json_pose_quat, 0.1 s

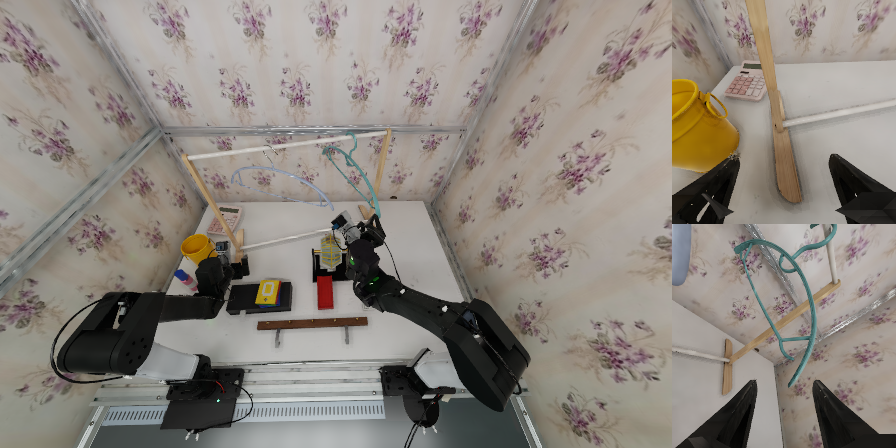R 384 -171 278, 96 -27 2, -18 -58 79, 57. L 379 317 76, 90 12 -42, 9 -99 -7, 92. Camera -56 -60 791, 64 -2 -77, -2 -100 1
{"right": {"position": [0.384, -0.171, 0.278], "rotation": [0.400, 0.665, 0.223, 0.591], "gripper": 0.057}, "left": {"position": [0.379, 0.317, 0.076], "rotation": [0.056, -0.842, -0.021, -0.536], "gripper": 0.092}}

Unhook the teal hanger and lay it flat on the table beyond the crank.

{"right": {"position": [0.399, -0.151, 0.313], "rotation": [0.480, 0.609, 0.288, 0.562], "gripper": 0.051}}
